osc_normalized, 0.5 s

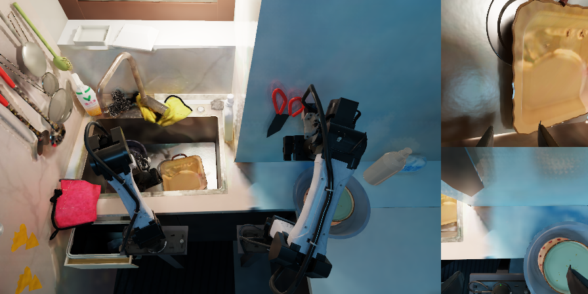R 193 -248 520, 47 -1 -89, 0 -100 1, 92. L 275 253 87, 22 -33 -92, 22 -90 38, 38. Camera -159 4 1134, 51 -3 -86, -2 -100 3

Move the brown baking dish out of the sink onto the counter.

[0.000, 0.000, 0.000, 0.000, 0.000, 0.000, -1.00, 0.085, -0.078, -0.202, -0.140, -0.053, 0.009, 0.38]
